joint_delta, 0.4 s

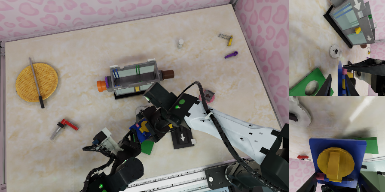R joints 39 100 62 -34 -34 108, 221 -7 82, -17 60 -78, -91 -40 -11, 65. L joints -67 82 26 18 -35 -92, 219 33 88, 77 -36 -53, 27 -56 78, 22. Camera 156 3 767, 27 -6 -96, -21 -98 0

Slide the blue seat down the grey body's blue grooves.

R500500500499500500485 L500500504500506500499
